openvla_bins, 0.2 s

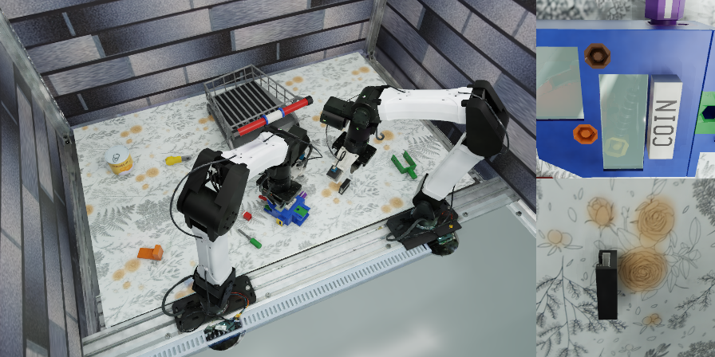R 225 -33 1091, -2 57 82, -79 -51 34, 31. L 28 66 1047, 1 59 81, 79 49 -36, 17. Camera 955, 0 -59 -81

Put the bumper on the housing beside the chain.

128 128 128 127 128 128 86 128 128 128 128 128 128 47
